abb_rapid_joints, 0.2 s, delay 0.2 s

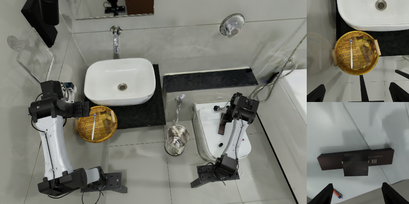R joints -30 163 110 -37 1 -91, 407 -549 -194, 0 -1 -100, 87 -49 1, 75. L joints 13 78 98 -84 6 11, 275 354 311, 45 -1 -89, 0 -100 1, 95. Camera -116 21 986, 52 -2 -86, -7 -100 -2
T_ROB_R: MoveAbsJ [-30.4,163.0,110.4,-36.8,0.5,-91.2], vmax, fine, tool0;
T_ROB_R: g_MoveTo 74.6;
T_ROB_L: MoveAbsJ [13.0,77.6,97.8,-84.5,6.4,11.4], vmax, fine, tool0;
T_ROB_L: g_MoveTo 94.6;

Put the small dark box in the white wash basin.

T_ROB_R: MoveAbsJ [-30.6,166.3,112.6,-37.0,0.7,-92.1], vmax, fine, tool0;
T_ROB_R: g_MoveTo 73.7;
